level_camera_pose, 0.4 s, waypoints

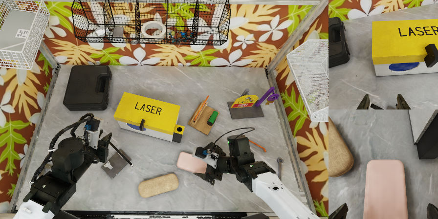R 147 762 161, -67 71 22, 32 0 95, 93. L -197 642 230, 28 51 81, 94 0 -33, 32. Camera 834, 1 89 46, 100 -1 0
R537691290433571522532500595093 L451660307528551581594500467032

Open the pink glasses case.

R537695290433571521531501595093 L450657308528548583595501468032
